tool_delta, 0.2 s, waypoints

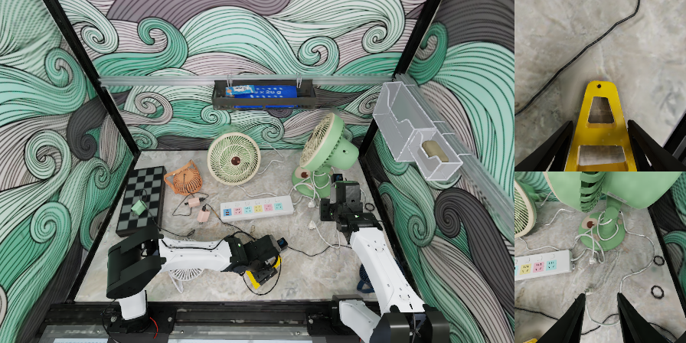R 237 698 442, 2 73 69, 100 0 -2, 42. L 17 835 291, 35 91 23, 52 1 -85, 68. Camera 867, -1 76 65, 100 2 0

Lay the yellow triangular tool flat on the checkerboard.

R500500500500500500501 L528500449499504500459
